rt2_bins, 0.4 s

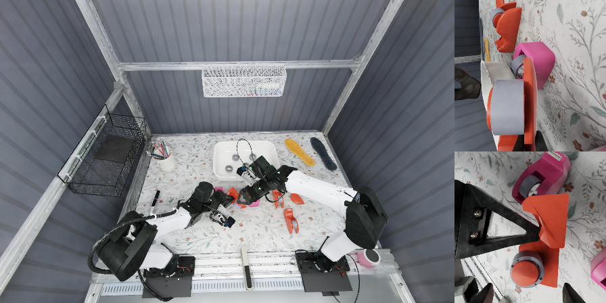R 227 -1 138, 0 57 -82, 59 -66 -46, 58. L 244 50 93, 38 -76 -53, -26 46 -85, 9. Camera -121 66 886, 63 0 -77, -2 -100 -1

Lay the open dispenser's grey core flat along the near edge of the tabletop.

0 128 130 124 126 129 128 125 128 128 128 128 128 128 255
